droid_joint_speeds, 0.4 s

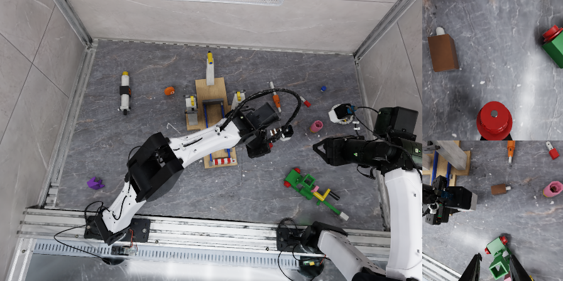R joints -12 68 64 -67 -25 -22, 254 -288 199, 38 35 -86, 28 -92 -26, 33. L joints -53 131 106 -41 15 21, 290 -154 53, 2 -48 -88, -97 -21 9, 4. Camera 23 20 829, 34 1 -94, 6 -100 1

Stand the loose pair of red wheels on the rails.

[0.00, 0.00, 0.00, 0.00, 0.00, 0.00, 0.65, -0.06, 0.05, 0.26, -0.73, -0.48, -0.01, 1.00]
